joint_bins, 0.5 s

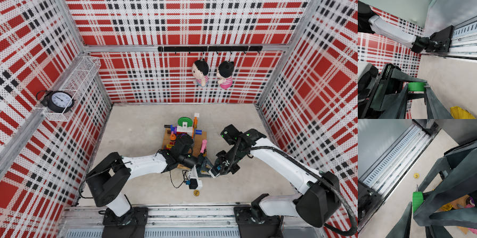R joints 30 76 63 -74 -33 -97, 145 -113 178, -24 49 -84, 80 59 11, 23. L joints -52 92 49 14 57 98, 134 -93 197, -37 -89 -26, -18 34 -92, 33. Camera -126 56 880, 64 0 -77, -1 -100 0

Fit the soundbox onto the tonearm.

115 130 144 107 125 116 64 131 131 150 106 108 71 0
